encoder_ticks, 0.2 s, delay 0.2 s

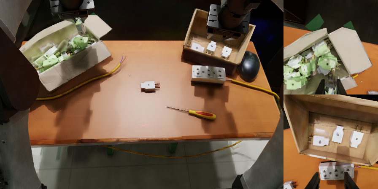R joints 0 113 100 -62 2 15, 438 -238 131, 26 -4 -97, -26 -97 -3, 39. L joints -11 127 129 -76 -8 -21, 481 156 163, 28 9 -95, 19 -98 -4, 19. Camera 28 3 564, 46 -3 -89, -4 -100 1
2045,3335,3188,1340,2069,2214,39,1920,3497,3513,1179,1955,1810,19

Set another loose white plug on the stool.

2045,3335,3188,1340,2069,2214,39,1746,3523,3533,1218,1891,1784,0
